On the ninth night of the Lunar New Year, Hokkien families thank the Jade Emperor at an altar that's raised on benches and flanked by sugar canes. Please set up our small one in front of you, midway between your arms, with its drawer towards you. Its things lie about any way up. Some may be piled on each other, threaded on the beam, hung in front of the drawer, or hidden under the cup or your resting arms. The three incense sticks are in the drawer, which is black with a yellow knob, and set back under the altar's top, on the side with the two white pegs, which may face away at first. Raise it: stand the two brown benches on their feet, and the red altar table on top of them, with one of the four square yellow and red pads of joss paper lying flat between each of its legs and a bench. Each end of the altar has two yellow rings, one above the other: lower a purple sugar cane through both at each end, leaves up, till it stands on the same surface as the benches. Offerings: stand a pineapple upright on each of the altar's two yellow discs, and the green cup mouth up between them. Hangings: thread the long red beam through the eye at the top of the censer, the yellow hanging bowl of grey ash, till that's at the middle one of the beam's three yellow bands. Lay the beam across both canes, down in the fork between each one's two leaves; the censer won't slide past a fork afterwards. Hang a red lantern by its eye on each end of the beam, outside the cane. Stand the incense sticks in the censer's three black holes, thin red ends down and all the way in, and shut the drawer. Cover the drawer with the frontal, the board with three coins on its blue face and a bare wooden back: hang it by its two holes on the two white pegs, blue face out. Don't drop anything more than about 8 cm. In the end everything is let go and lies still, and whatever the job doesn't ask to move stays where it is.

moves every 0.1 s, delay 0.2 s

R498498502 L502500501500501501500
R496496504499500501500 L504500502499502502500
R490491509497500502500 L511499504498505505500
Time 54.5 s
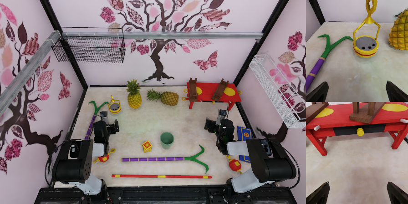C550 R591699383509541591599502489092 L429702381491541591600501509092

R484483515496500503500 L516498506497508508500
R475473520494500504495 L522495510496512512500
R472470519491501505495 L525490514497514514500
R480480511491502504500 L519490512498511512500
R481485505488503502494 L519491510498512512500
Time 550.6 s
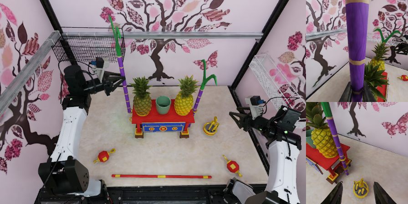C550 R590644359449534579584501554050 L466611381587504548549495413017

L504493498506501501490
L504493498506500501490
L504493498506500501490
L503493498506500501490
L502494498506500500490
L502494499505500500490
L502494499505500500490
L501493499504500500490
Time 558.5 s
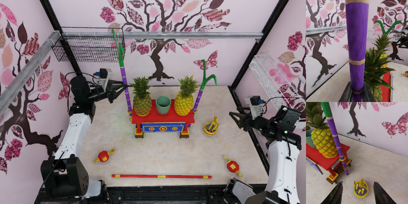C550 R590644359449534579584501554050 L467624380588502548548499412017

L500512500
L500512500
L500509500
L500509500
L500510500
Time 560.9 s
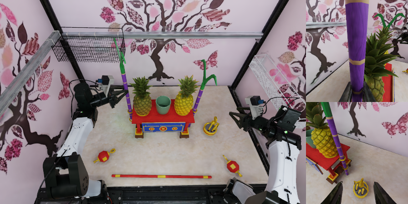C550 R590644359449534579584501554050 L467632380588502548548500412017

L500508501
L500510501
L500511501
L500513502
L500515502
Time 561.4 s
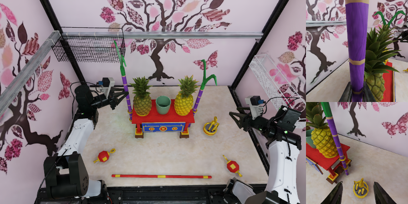C550 R590644359449534579584501554050 L467634380588501548548500412017

L500517502
L500519503
L500520504
L500521504
L499523505
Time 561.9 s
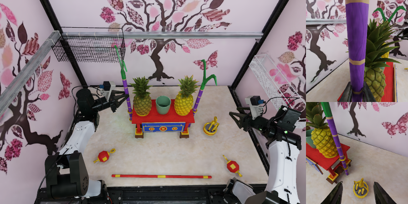C550 R590644359449534579584501554050 L467638379588501548548502412017

L500527505497500500490
L500532505496501501490
L500537506496501502490
L500541506495501502490
L500546506494501502490
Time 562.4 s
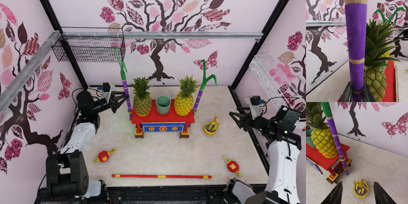C550 R590644359449534579584501554050 L467638379587498549549503413017

L499549506493501502490
L499553506492501503490
L499553506491501503490
L499551505490501503490
L499540503492501502490
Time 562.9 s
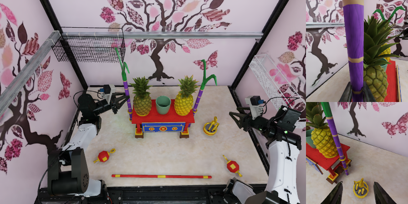C550 R590644359449534579584501554050 L468644379587497549549504413017

L499528502495501502490
L499520502496501501490
L499523502496501501490
L499525502496501501490
L499525503496501501490
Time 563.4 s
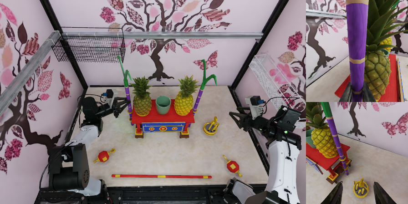C550 R590644359449534579584501554050 L468650380587499548548502413017

L499525503495501501490
L499525503495501501490
L499525503495501502490
L499524503495501502490
L499524503495501502490
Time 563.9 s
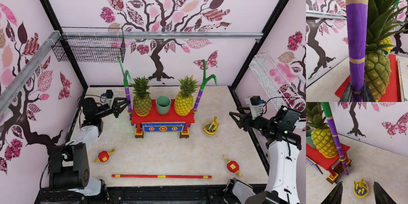C550 R590644359449534579584501554050 L468650380588499548548502413016

L499524503495501502490
L499524503495501502490
L499524503495501502490
L499524503495501502490
L499524503495501502490
L499524503495501502490
L499524503495501502490
L500500500500500500490
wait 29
L499500500499501500490
L499499501498502499490
L498498501497503499490
L498498502496503499490
L498498502496503499490
L498496501497502499490
L498492501498502498490
L498490501
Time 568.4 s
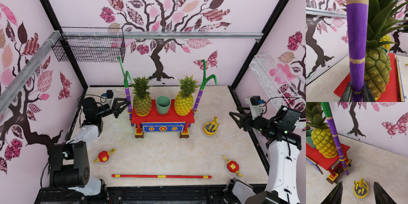C550 R590644359449534579584501554050 L468652380589500546546501411017

L498490501
L498490501
L498490500
L498489500
L498489500
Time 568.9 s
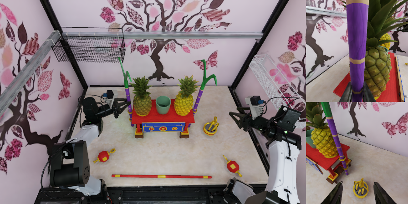C550 R590644359449534579584501554050 L468652380589500546546501411017

L498489500
L498489501
L498489500
L498490501
L499492501
L499492501
L499492501
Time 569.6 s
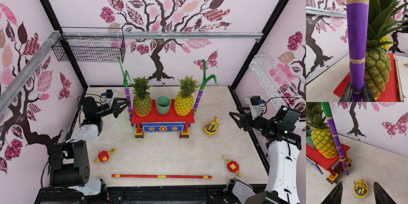C550 R590644359449534579584501554050 L467651380589500545545500411017

L499492500
L499492500
L499493500
L499493500
L499493500
L499493500
L499493500
L500493500
L500493500
L501495500
L501496499
L501497499
L501497499
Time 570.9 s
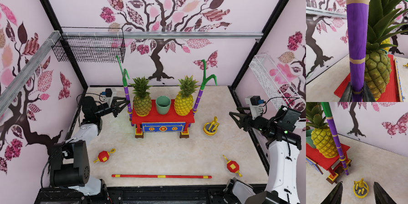C550 R590644359449534579584501554050 L467650380589499545545498411016

L501497499
L501497499
L501497499
L501497499
L501497499
L501498499
L501498499
L501498499
L501498499
L501498500
L501499499502500501490
L501501500
L500506500
L500510500
L500511500
L500515501
L500518502
L499521502
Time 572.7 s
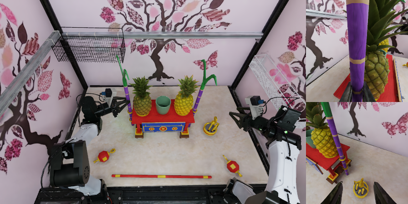C550 R590644359449534579584501554050 L467649379590498544544501410017

L499522503
L499523503498498500490
L499523503498498500490
L499520503498498500490
L499517503498498500490
